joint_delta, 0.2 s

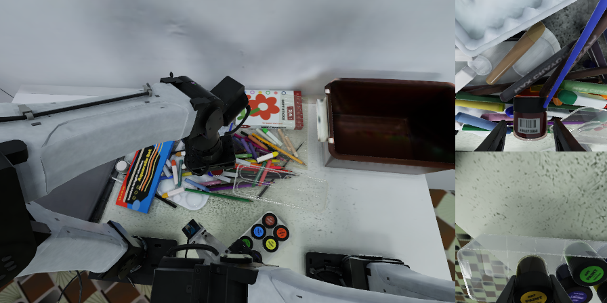R joints 92 89 50 -49 0 42, -7 17 47, 0 6 -100, 75 -65 -4, 34. L joints -36 96 57 -54 7 -49, 205 69 48, -10 -7 -99, 23 -97 4, 49. Camera 50 2 557, 36 8 -93, 8 -100 -5

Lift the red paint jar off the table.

R488538503500497501490 L497517505497499501476
